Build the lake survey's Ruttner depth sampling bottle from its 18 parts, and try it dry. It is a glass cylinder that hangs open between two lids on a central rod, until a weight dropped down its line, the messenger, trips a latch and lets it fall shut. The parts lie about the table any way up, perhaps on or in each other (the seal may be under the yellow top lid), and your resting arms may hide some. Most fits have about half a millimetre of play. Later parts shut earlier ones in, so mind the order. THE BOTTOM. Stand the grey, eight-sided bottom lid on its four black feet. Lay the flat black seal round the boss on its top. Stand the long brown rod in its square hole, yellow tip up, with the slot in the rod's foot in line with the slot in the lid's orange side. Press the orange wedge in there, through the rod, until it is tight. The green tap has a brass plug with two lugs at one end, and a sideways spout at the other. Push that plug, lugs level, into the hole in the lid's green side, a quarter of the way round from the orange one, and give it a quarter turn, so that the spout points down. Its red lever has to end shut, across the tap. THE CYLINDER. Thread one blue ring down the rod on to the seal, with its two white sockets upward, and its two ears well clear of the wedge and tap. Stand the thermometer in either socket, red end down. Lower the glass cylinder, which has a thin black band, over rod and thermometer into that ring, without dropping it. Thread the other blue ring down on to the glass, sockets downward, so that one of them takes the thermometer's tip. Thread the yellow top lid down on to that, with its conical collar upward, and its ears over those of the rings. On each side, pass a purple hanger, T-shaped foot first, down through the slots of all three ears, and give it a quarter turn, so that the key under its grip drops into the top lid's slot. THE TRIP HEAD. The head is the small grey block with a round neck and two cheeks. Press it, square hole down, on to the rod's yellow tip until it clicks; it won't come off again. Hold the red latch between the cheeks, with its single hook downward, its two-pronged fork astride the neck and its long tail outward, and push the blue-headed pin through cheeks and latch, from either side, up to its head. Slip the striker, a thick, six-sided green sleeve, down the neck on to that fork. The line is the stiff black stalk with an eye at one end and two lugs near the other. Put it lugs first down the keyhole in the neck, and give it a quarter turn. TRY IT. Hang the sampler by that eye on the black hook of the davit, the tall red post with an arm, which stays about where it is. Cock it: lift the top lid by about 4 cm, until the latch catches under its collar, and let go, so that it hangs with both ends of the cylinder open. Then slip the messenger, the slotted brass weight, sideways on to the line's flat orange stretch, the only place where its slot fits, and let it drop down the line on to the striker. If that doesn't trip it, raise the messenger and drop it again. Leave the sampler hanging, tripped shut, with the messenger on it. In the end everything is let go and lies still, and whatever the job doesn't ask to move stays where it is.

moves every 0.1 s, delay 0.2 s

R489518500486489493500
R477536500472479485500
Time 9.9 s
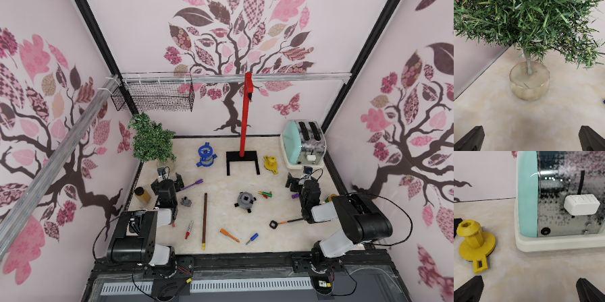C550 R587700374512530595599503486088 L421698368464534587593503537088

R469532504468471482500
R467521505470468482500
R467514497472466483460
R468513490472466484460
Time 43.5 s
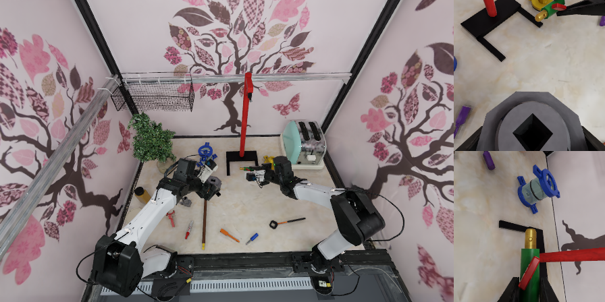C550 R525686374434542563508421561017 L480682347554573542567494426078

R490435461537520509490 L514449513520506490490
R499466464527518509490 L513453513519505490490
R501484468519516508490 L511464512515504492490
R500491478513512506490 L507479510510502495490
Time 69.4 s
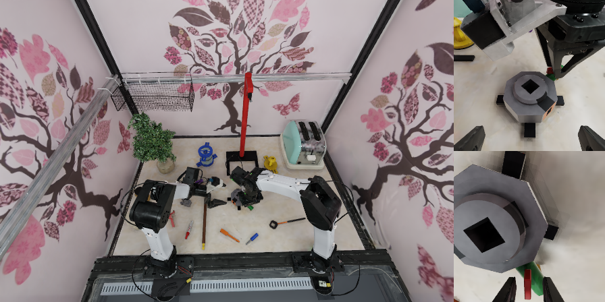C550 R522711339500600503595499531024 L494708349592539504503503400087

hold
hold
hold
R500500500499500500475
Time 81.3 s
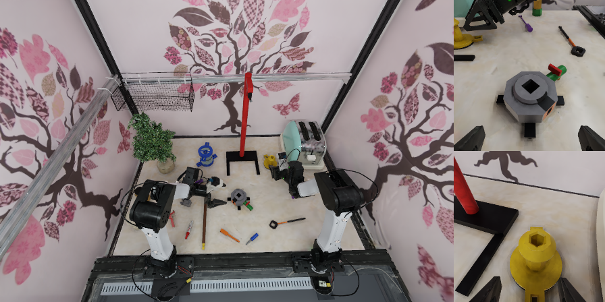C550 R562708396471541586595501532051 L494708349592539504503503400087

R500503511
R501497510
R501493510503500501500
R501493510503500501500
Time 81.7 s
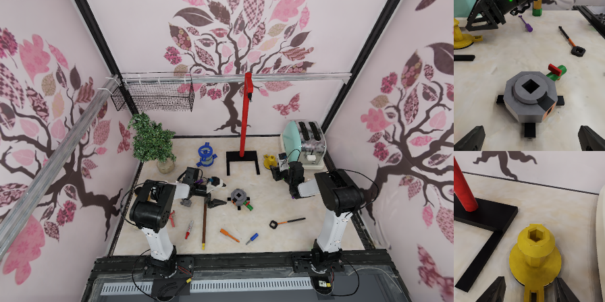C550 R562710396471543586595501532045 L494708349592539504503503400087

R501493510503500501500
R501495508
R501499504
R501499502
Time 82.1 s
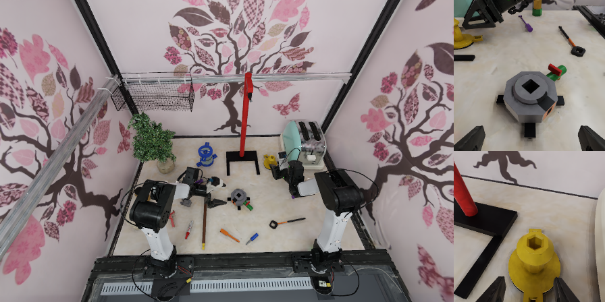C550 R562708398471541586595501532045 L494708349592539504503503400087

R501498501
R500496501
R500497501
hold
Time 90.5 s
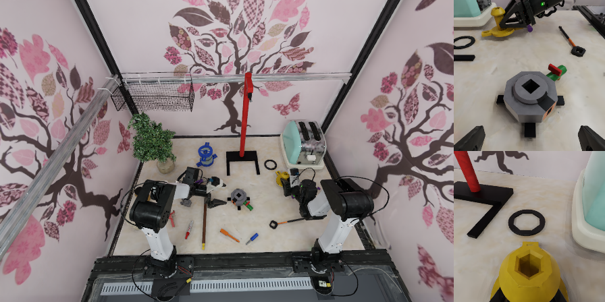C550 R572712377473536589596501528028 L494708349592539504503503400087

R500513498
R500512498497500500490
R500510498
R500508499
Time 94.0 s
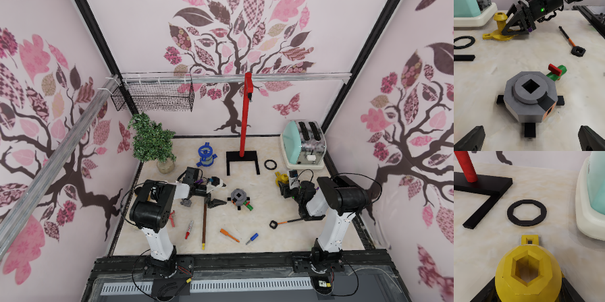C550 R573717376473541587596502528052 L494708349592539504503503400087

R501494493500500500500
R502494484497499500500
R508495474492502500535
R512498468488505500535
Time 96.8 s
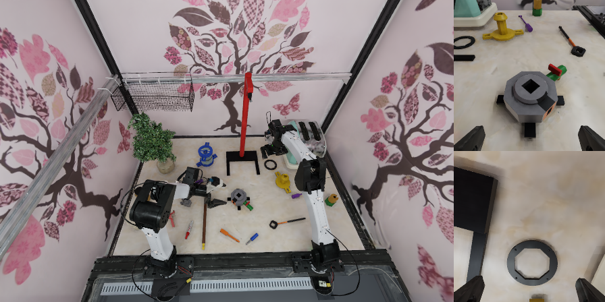C550 R559707410496598518596499527086 L494708349592539504503503400087

R504506487493499498500
R503505490495500498500
R502504494497500499500
R501501498
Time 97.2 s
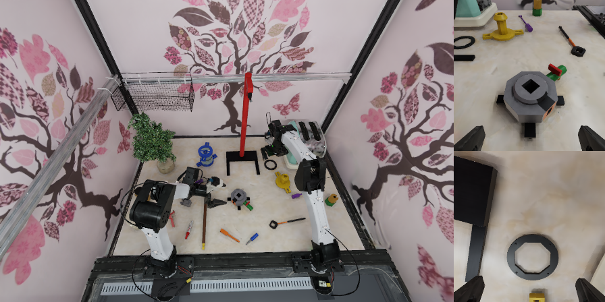C550 R560708407497599513596499528086 L494708349592539504503503400087

hold
hold
R500504504502500500500
R499508508503500500500
R500512508504500500500
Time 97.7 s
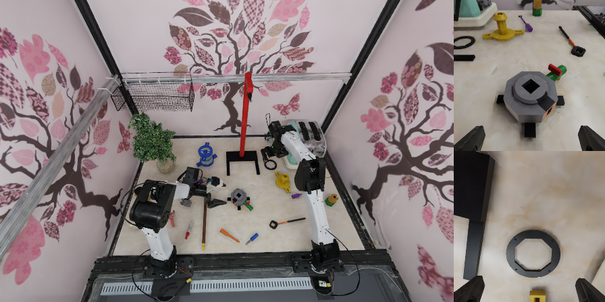C550 R560709406497599512596499528086 L494708349592539504503503400087

R500514509504501501500
R500517507503501500500
R499512510505501501500
R499511511505500501500
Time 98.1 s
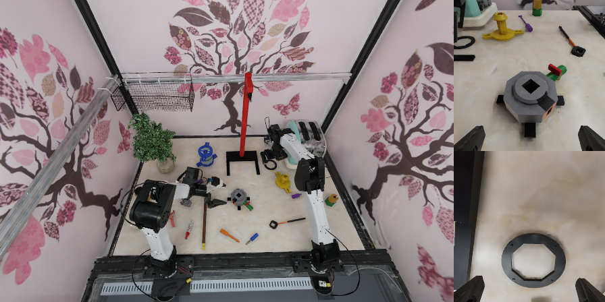C550 R560715405498600510596499528086 L494708349592539504503503400087

R499512508504500501500
R499508508503500501500
R499508506
R499504506
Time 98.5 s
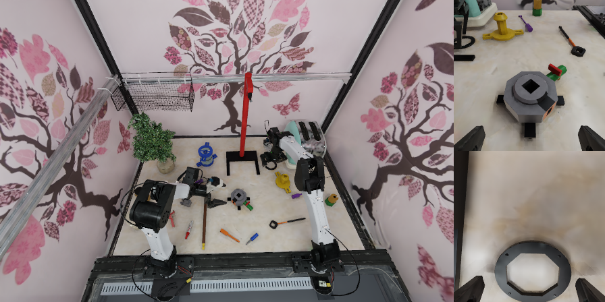C550 R560719405498599510596499528086 L494708349592539504503503400087

R499504505
R499502505
R499501505
R499501505
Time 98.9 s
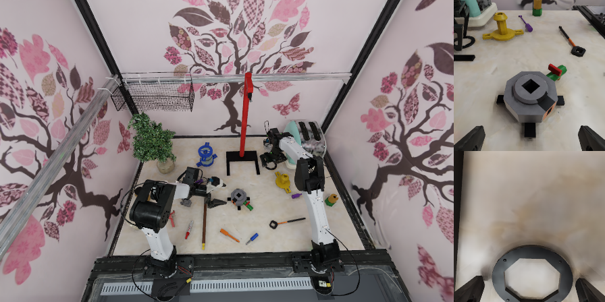C550 R560721405498599511596499528086 L494708349592539504503503400087

R499501504
R500501504
R500501503
R500502501
hold
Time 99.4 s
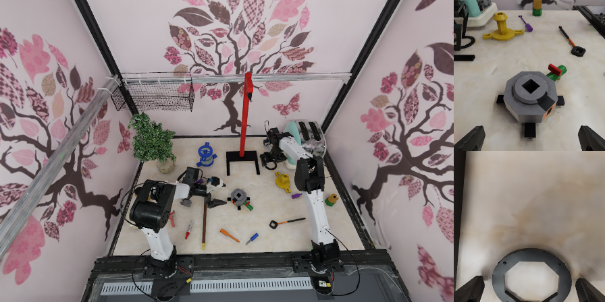C550 R560721406497599512596499528086 L494708349592539504503503400087

hold
hold
hold
hold
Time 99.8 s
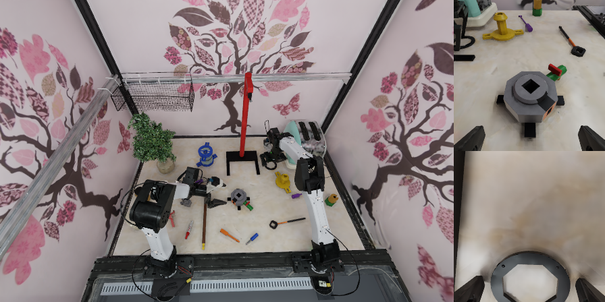C550 R560721407497599513596499528087 L494708349592539504503503400087

hold
hold
R500499500500500499481
R500499500500500499481
R499499500500500500490
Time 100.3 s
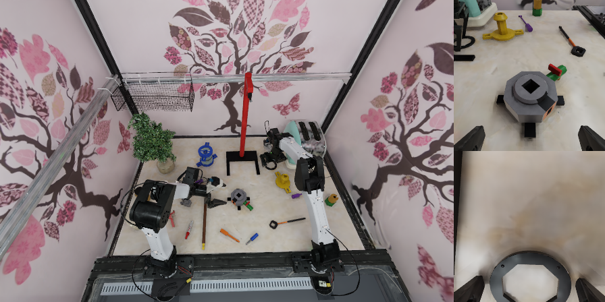C550 R560721407497599512596499528082 L494708349592539504503503400087

R499499500500500500494
R499499501500500500494
R499499501500500500494
R499499501500500500504
R499499502
hold
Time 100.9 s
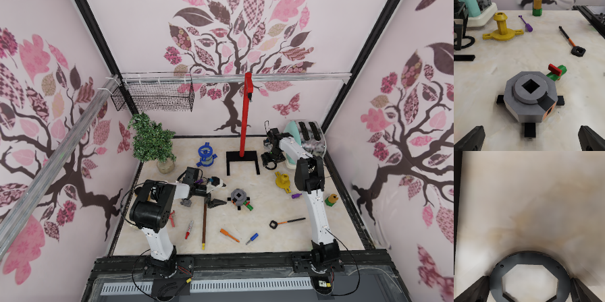C550 R560721407497599512596499528074 L494708349592539504503503400087

hold
hold
hold
hold
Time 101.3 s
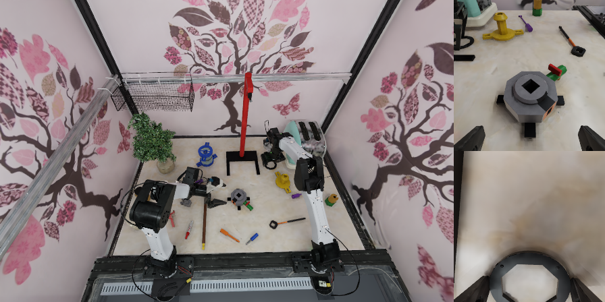C550 R560721407497599512596499528074 L494708349592539504503503400087

R500493496498501500500 L500501493499500503500
R500487493497502499500 L500501487498499505500
R489483488497508500500 L500501480498498507500
R478483484497514500500 L500499476498498507500
R461478474498520500500 L501500474498497508500
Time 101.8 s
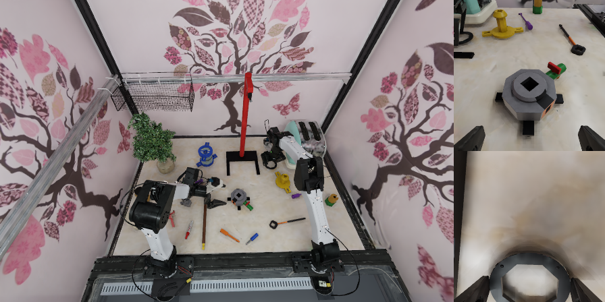C550 R560719407498599511596499527074 L493708348591541504504502400087

R447467469500524501500 L500502475497496510500
R438461459502526501500 L499506475496490514500
R437456452503528501500 L499507478495484517500
R442458445504530501500 L507501474498476516500
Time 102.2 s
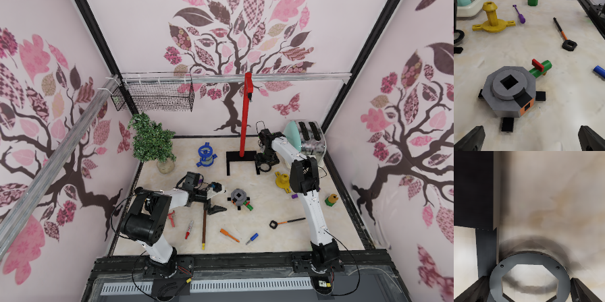C550 R548718399500600507599499511074 L493707340588548506506502400087

R446462442504530501500 L514494474502469514500
R455470441503529501500 L522480473505467504500
R460473444504528501500 L525469480507464494500
R469479448505525501500 L522466485505469487500
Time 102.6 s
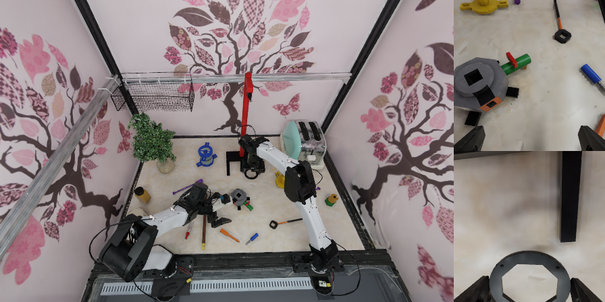C550 R526709381502600507599498490074 L498707325578560516518503402087

R474482452505523501500 L519466486503475484500
R483487459505519501500 L512471491502481484500
R488490467505516501500 L509475493501486486500
R493490476506513501500 L503483500501489490500
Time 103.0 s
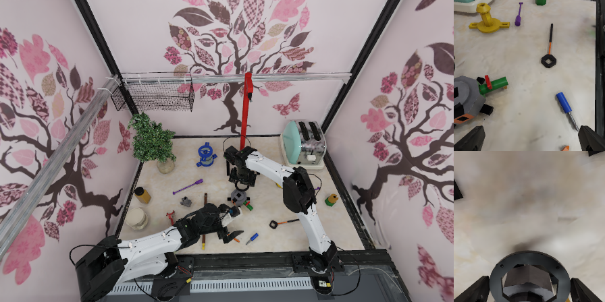C550 R513706360506600506595497469074 L509698312579552533536505407087

R493488482507510502500 L501487505502492493500
R494488490507506503500 L499491508502493495500
R496490494506504503500 L500492506502495496500
R499493498505503502500 L500492504502496496500
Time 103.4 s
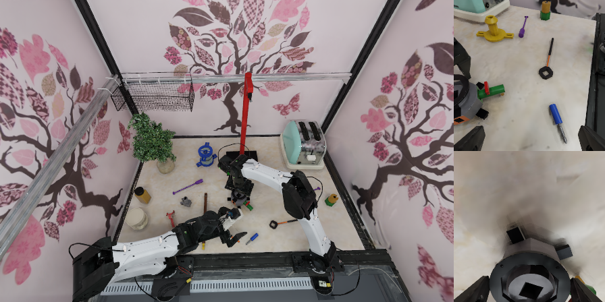C550 R511708353507600506592496462074 L510695310579548537541502409087

R502496498505502501500 L500492503502497496500
R502494498504501501500 L500493503502498496500
R502493499504501501500 L501495502502499497500
R502493499504501500500 L501497501
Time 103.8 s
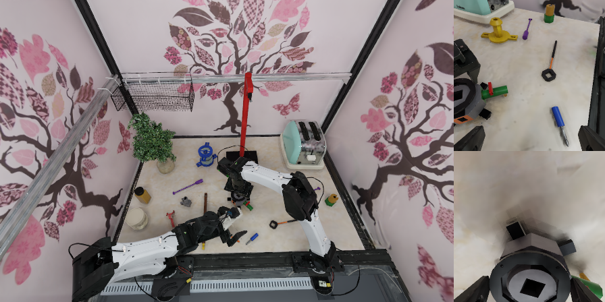C550 R510709352507600507591497459074 L510694311579546540544502410087

R502493499503501500500
R502493499503500500500
R502493499503500501500
R502493499503500501500
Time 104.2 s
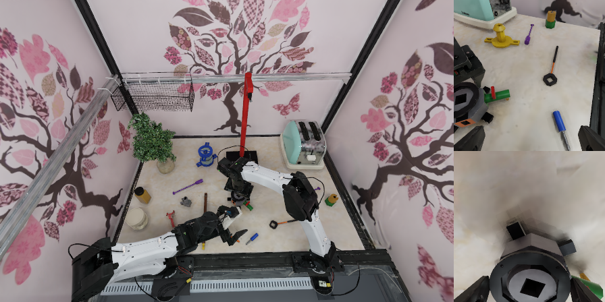C550 R510709352506599508591497459074 L510693312580544541545502411087

R501493499
R499493501
R498495501
R499498501
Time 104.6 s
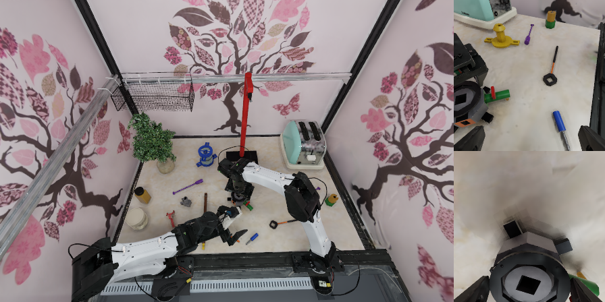C550 R511708351506599510591498459074 L510693312580544541545502411087

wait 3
R500502499
R501504498499499500500
R501504498
R501503498
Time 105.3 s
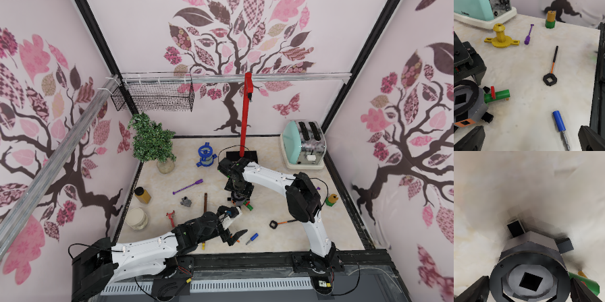C550 R511707351506599511591499459074 L510693312580544541545502411087

hold
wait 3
R500503498
R499506498
R499508498
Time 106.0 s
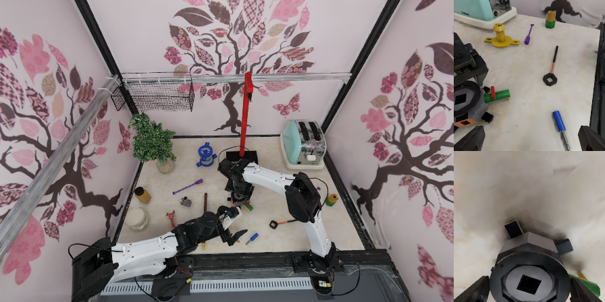C550 R511708351506599510591499459074 L510693312580544541545502411087

R498509499
R499507499
R500505499
R500503499
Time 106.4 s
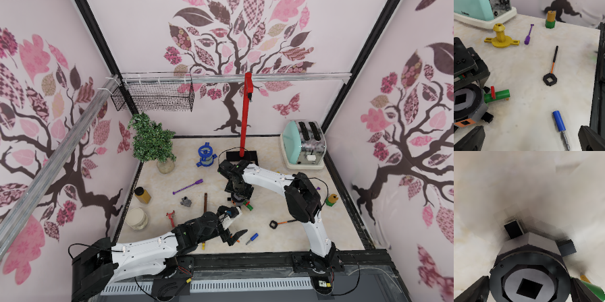C550 R511710351505599511591500459074 L510693312580544541545502411087

R500503499
R500503499
R500503499
R500503499
R500503499
R500503499
R500503499
R500503499
R500503500
R501502500
R501502500
R501502500
R501502500
R501502500
R501502500
R500502500
R500502500
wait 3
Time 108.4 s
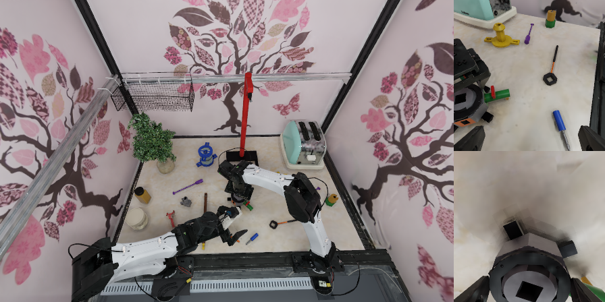C550 R511710351505599511591499459074 L510693312580544541545502411087

hold
R500500499499500500514 L482508508495494509500
R500500499499500500513 L463515516490488518500
R500500500499500500509 L448498529489480518500
R501498501 L441479538491475515500
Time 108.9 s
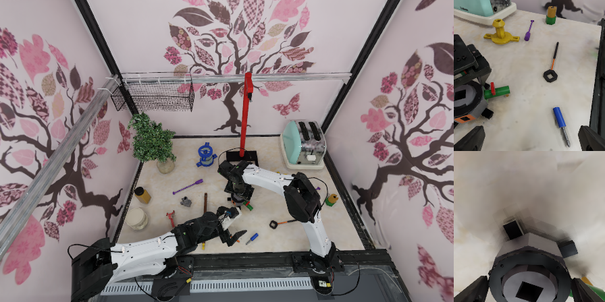C550 R511711350505599510591499460082 L507695312577548542547502411087

R501496501 L436468539491473512500
R500496501 L433467537490472512500
R500496501 L431469534487471512500
R500496501 L432469531486471511500
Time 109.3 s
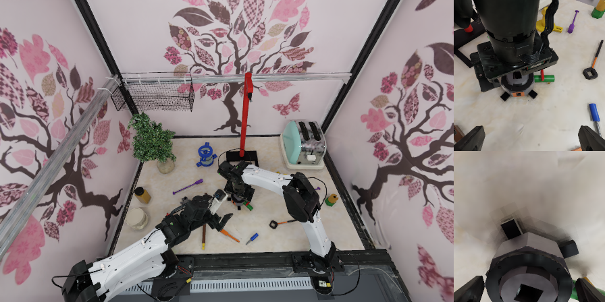C550 R511712350506599509592498460086 L488683327555559559572502431087

R500496501 L432470531484471510500
R500497501 L433471530483471509500
R503489498500500499500 L434469530485473506500
R506481495499500497500 L436466530488474504500
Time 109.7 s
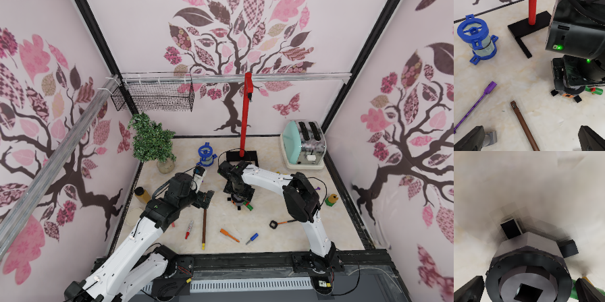C550 R511711350506599509592498460086 L469671339532568566590501455087

R498476490499498496500 L446472524491479503500
R489475487499496496500 L457474519493484502500
R469479480501491498500 L469482512495489502500
R455487473501487498500 L475486510496491501500
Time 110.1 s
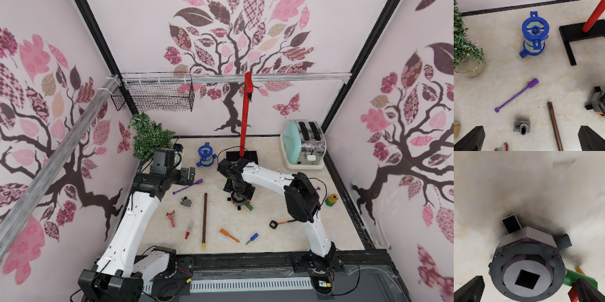C550 R510706350506599508592497460086 L450660351510576565599501484087

R445504463500483496460 L484492504498495501500
R442515458499482495460 L490495501499497501500
R446521455500482496462 L495497499
R450522454500483497482 L496496500
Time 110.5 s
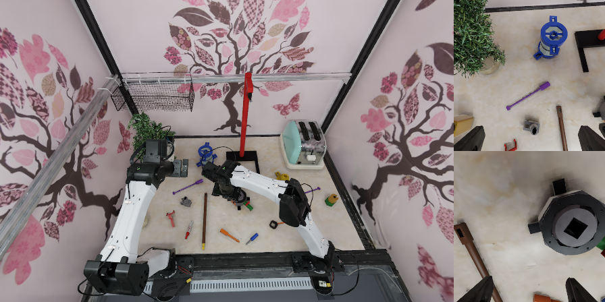C550 R493700341502599511597501475058 L444657354504578563600501492087

R460518461500486498491 L496496501
R465515468501488499500 L496495501
R476513477501492499500 L496495501
R483513482500494499500 L497496501
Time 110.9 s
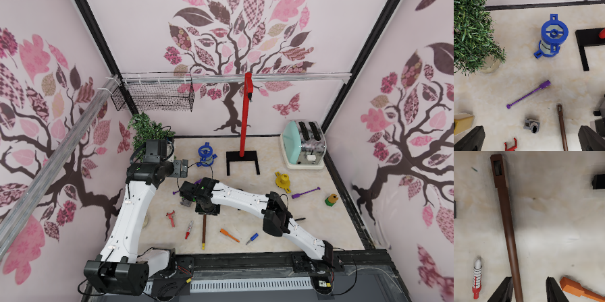C550 R475705325500599512600501495030 L443657354504578562600501492087

R493511490500497498500 L498499501
R498509496
R500508498
R500508499
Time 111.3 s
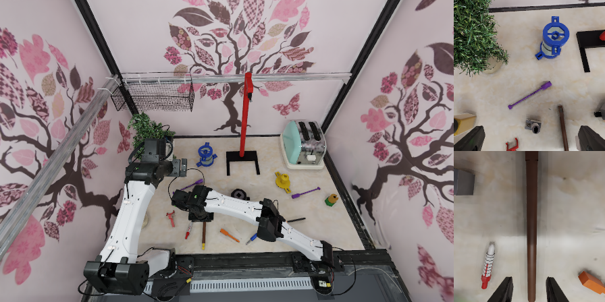C550 R469706320498599512600502501030 L443656354503578563600502493087

R499508499
R500509499
R500508499
R500505499
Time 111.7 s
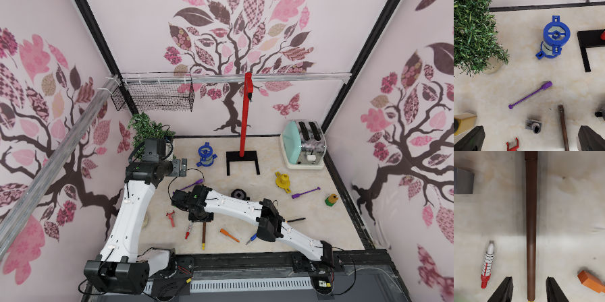C550 R470706320499599512600501501030 L442656354503578562600502493087

R499502499
hold
hold
hold
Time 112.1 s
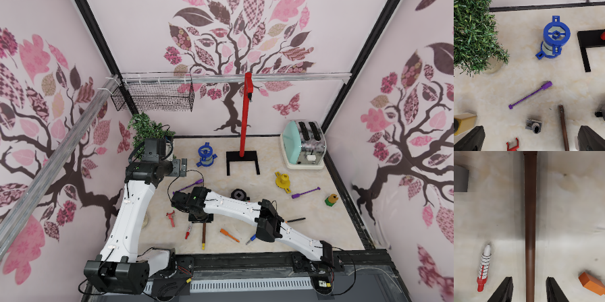C550 R470708320500599511600500501030 L442656354503578562600502493087

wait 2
L515505502497505501500
L530510504493510501500
L553517505490517502500
L567523504487522502500
L573526498486524503500
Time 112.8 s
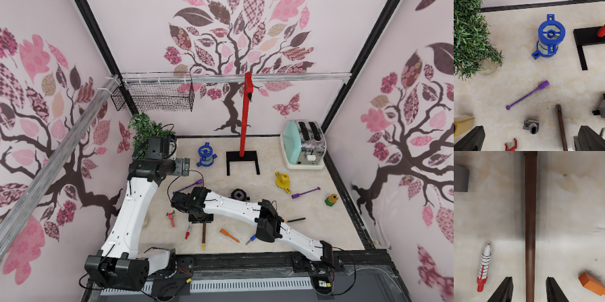C550 R470708320500599512600500501030 L447657355506580560599503487087

L573526494487523503500
L572526486487523504500
L571526481488523504500
L567525477489521505500
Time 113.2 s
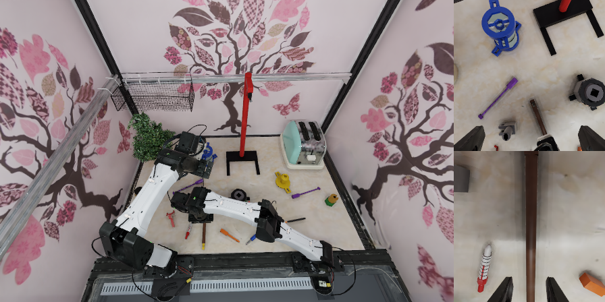C550 R469708320500599512600500501030 L473665356518588544591502458087

L563526474489520505500
L550522475491517505500
L539519477492513504500
L527514480494510503500
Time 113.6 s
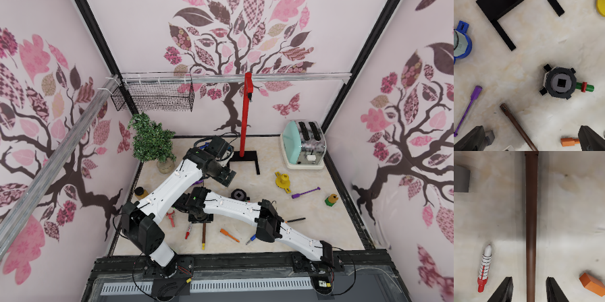C550 R469708320500599512600500501030 L494672350522592531579502438087

L522511483495508502500
L513508487496505502500
L507507491496503501500
L503506493497502501500
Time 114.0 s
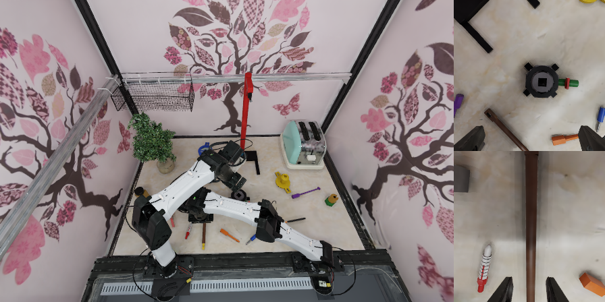C550 R469708320500599512600500501030 L501674347522594527574502432087

L503505493497502501500
L503505493497502501500
L503505493497502501500
L502505494497501501500
L502503495
L501502497
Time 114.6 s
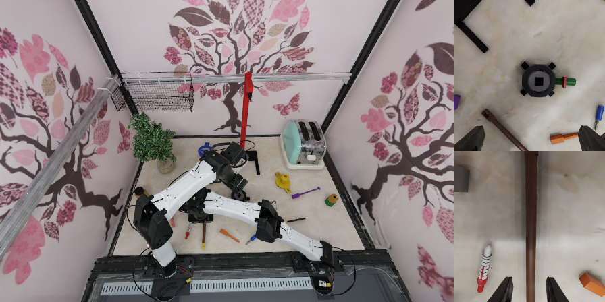C550 R469708320500599512600500501030 L502675346522594525572502431087

hold
hold
hold
hold
